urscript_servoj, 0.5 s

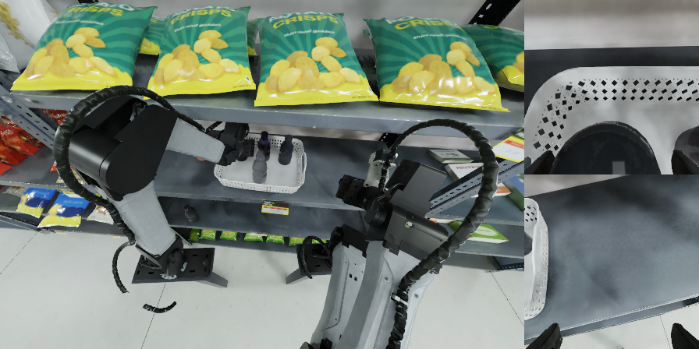R joints -34 14 29 -56 -13 -7, 158 -288 164, 74 -22 -63, -33 -94 -6, 81. L joints -29 104 49 16 -18 -13, 425 55 77, 80 -9 -60, -12 -99 -1, 82. Camera -85 -2 561, 59 -4 -81, -4 -100 2
servoj([-0.5872, 0.2400, 0.5135, -0.9818, -0.2350, -0.1210]) # right
rq_move(34) # right
servoj([-0.5027, 1.8089, 0.8602, 0.2708, -0.3145, -0.2296]) # left
rq_move(32) # left

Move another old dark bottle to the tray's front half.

rq_move(32) # right
servoj([-0.4910, 1.8353, 0.8746, 0.2919, -0.2865, -0.2079]) # left
rq_move(33) # left
